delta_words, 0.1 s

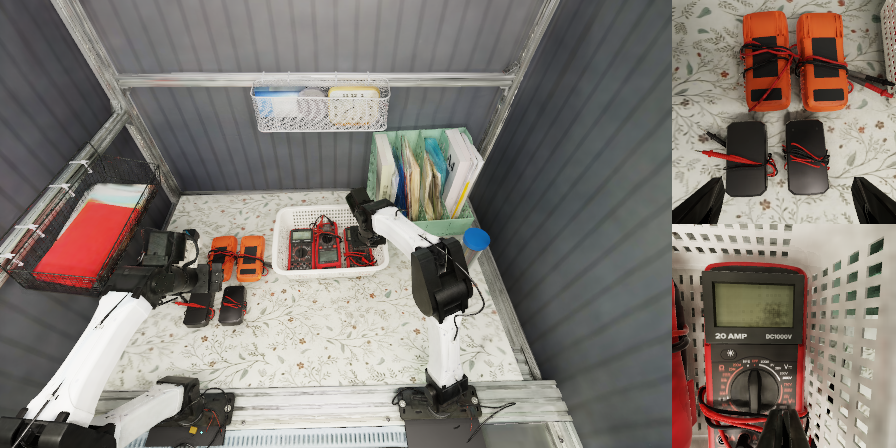R 95 787 558, 5 95 32, 100 -7 7, 0. L -347 689 381, -1 86 51, 100 0 3, 86. Camera 873, 0 78 63, 100 0 0

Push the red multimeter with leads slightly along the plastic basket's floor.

R down 2 tipaway 0 L tipaway 0 open 1
